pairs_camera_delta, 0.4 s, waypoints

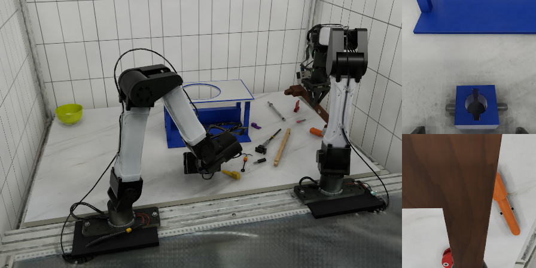R 408 -110 1298, 0 87 49, 94 -17 31, 12. L -8 90 1192, -19 5 98, 98 -6 19, 66. Camera 685, 0 -87 -49

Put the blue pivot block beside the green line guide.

R: position x=+0 y=+0 z=+0 grip=-12 | L: position x=+4 y=-12 z=-17 rotation rx=+1.4 ry=-0.1 rz=-1.8 grip=+1
